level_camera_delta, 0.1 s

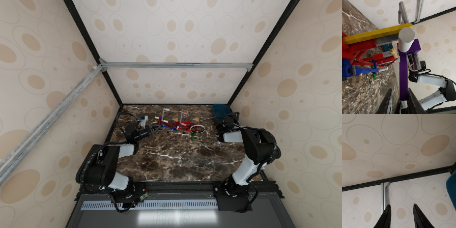R 483 576 488, 79 -8 61, -9 97 25, 33. L -76 600 392, 86 4 51, 19 -95 -26, 21. Camera 793, 1 76 65, 100 -1 0

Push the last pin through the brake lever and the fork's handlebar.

R500500500500500500501 L499493507500498499499
